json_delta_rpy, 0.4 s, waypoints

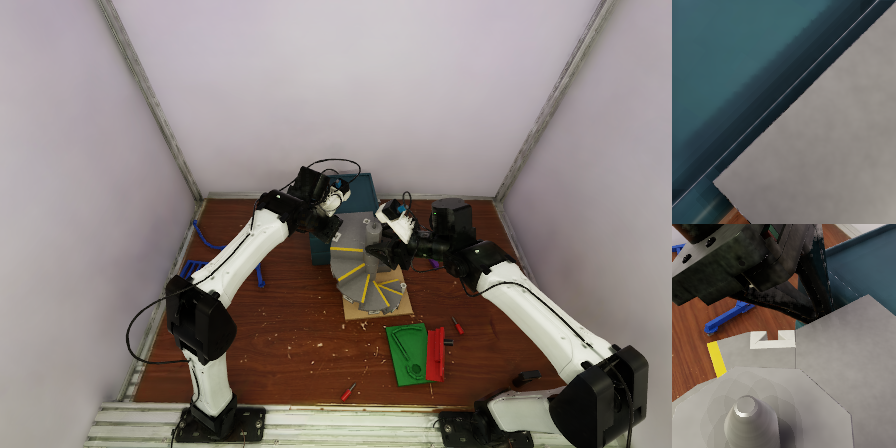R 337 -51 284, 41 80 -43, 89 -46 0, 54. L 419 56 234, 47 -38 -79, -63 -77 0, 0. Camera -110 35 874, 64 1 -77, 2 -100 0

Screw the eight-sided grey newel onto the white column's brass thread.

{"right": {"position": {"x": -1.1, "y": 0.8, "z": 0.3}, "rotation": {"roll": 0.1, "pitch": -0.1, "yaw": 0.0}, "grip": 0.00}, "left": {"position": {"x": 0.1, "y": 0.7, "z": 0.1}, "rotation": {"roll": 0.1, "pitch": 0.0, "yaw": 0.1}}}
